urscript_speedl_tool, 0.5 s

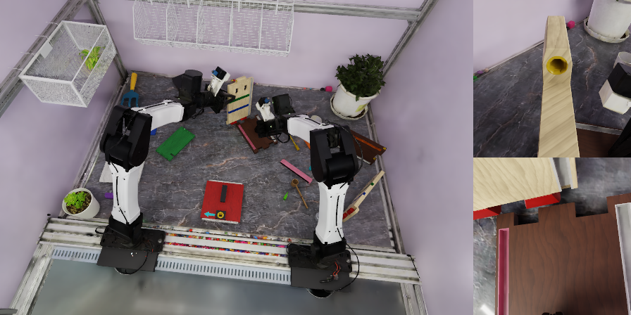R 105 851 623, -48 78 41, 86 31 41, 0. L -5 728 686, 80 36 48, 55 -14 -82, 12. Camera 888, 2 87 50, 100 -2 0

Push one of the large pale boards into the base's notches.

speedl(in_tool([0.000, 0.000, 0.000, 0.00, 0.00, 0.00]), a=5) # right
rq_move(255) # right
speedl(in_tool([-0.057, 0.009, 0.027, -0.02, 0.00, 0.08]), a=5) # left
rq_move(255) # left
